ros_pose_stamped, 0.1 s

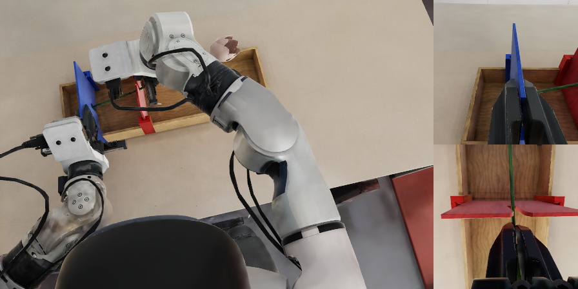R 368 44 92, 10 27 -96, 99 10 13, 2. L 330 152 95, 96 8 -25, 8 -100 0, 3. Camera 70 -32 682, 28 -4 -96, -14 -99 0
right_pose: {position: {x: 0.3676, y: 0.0443, z: 0.0922}, orientation: {x: -0.656, y: -0.740, z: -0.136, w: 0.056}}
right_gripper: {position: 0.0023}
left_pose: {position: {x: 0.3303, y: 0.1521, z: 0.0949}, orientation: {x: -0.791, y: -0.030, z: -0.610, w: 0.025}}
left_gripper: {position: 0.0029}

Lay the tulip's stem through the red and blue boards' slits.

right_pose: {position: {x: 0.3676, y: 0.0443, z: 0.0922}, orientation: {x: -0.656, y: -0.741, z: -0.136, w: 0.057}}
right_gripper: {position: 0.0000}
left_pose: {position: {x: 0.3312, y: 0.1524, z: 0.0888}, orientation: {x: -0.788, y: -0.029, z: -0.615, w: 0.024}}
left_gripper: {position: 0.0000}
